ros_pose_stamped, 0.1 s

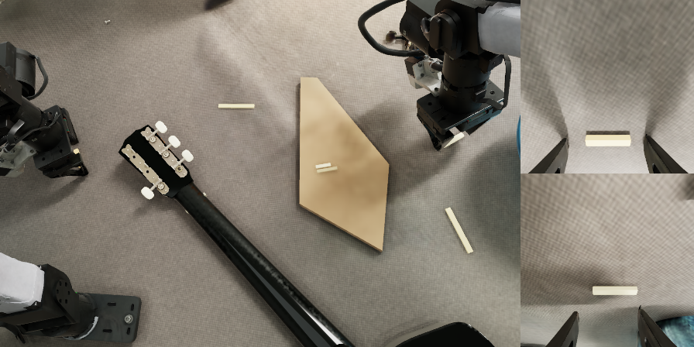R 302 -181 37, -20 -11 -97, 51 -86 -1, 51. L 275 467 14, -1 0 -100, 88 47 -1, 65. Camera 8 -6 706, 32 17 -93, 7 -98 -16
right_pose: {position: {x: 0.3016, y: -0.1812, z: 0.0367}, orientation: {x: 0.958, y: 0.264, z: -0.110, w: 0.025}}
right_gripper: {position: 0.0507}
left_pose: {position: {x: 0.2748, y: 0.4666, z: 0.0139}, orientation: {x: -0.515, y: -0.857, z: 0.004, w: 0.003}}
left_gripper: {position: 0.0651}

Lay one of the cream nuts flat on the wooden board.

right_pose: {position: {x: 0.3012, y: -0.1819, z: 0.0358}, orientation: {x: 0.958, y: 0.264, z: -0.110, w: 0.028}}
right_gripper: {position: 0.0514}
left_pose: {position: {x: 0.2739, y: 0.4668, z: 0.0128}, orientation: {x: -0.512, y: -0.859, z: 0.004, w: 0.003}}
left_gripper: {position: 0.0594}
